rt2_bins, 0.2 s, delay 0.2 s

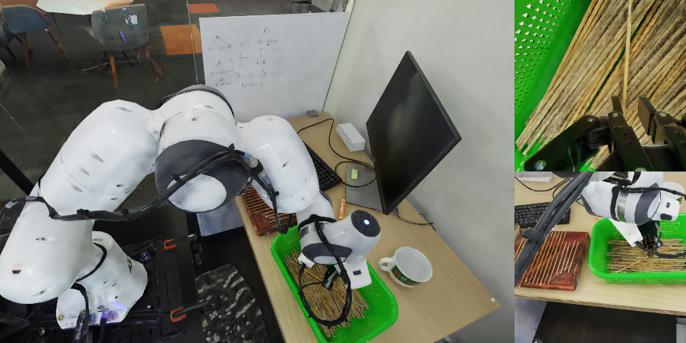R 601 -143 61, 1 -1 -100, 78 62 0, 24. Camera 249 -327 875, 25 62 -74, 95 -31 6

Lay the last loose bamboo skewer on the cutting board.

0 128 128 124 128 128 128 186
